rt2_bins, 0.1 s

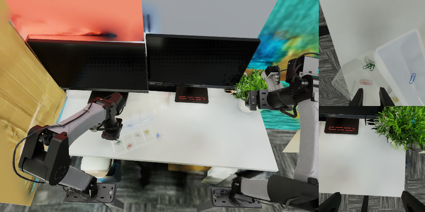R 284 -353 321, 47 0 -88, 1 -100 1, 92. L 237 230 83, -1 0 -100, 99 -12 -1, 26. Camera -100 22 838, 57 1 -82, 3 -100 1

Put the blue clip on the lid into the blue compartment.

0 128 128 128 128 128 128 0 129 128 128 127 127 130 182
